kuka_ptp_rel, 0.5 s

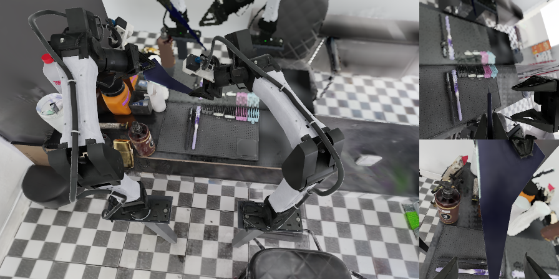R joints 27 94 94 -45 -42 -54, 323 65 304, 16 84 -52, 95 0 31, 59. L joints 14 86 103 -74 49 -3, 340 188 355, 55 -63 -56, -18 -74 65, 4. Camera -166 -7 831, 49 1 -87, 6 -100 2

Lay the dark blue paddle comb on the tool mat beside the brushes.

R: GRIP(59.8)
L: PTP_REL {A1 0.08, A2 -0.17, A3 -0.28, A4 0.12, A5 0.02, A6 0.10}
L: GRIP(0.0)
